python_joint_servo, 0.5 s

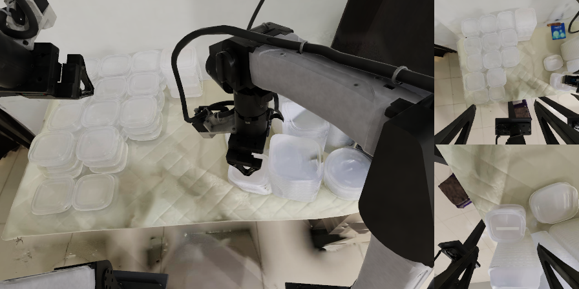R joints 35 109 93 -78 2 -43, 283 -38 130, -3 -6 -100, 98 -21 -1, 92. L joints 12 77 98 -84 5 11, 275 277 316, 47 1 -88, 0 -100 -1, 92. Camera -8 -8 597, 55 8 -83, 7 -100 -5
right.servo_j([0.615, 1.898, 1.627, -1.361, 0.043, -0.742])
right.gripper.move(0.092)
left.servo_j([0.218, 1.350, 1.718, -1.469, 0.094, 0.201])
left.gripper.move(0.092)

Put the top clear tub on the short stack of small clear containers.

finish()
